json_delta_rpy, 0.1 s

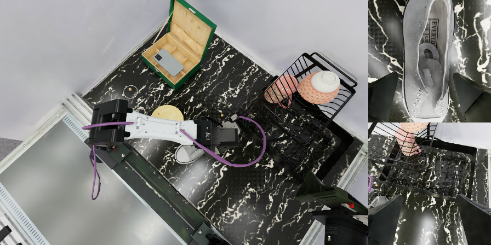R 335 -284 346, 92 19 -34, 20 -98 -2, 84. L 282 -11 45, 32 -13 -94, -36 -93 0, 83. Camera 149 -5 763, 18 16 -97, 67 -74 0

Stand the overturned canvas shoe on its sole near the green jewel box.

{"left": {"position": {"x": 0.0, "y": -0.1, "z": 0.6}}}
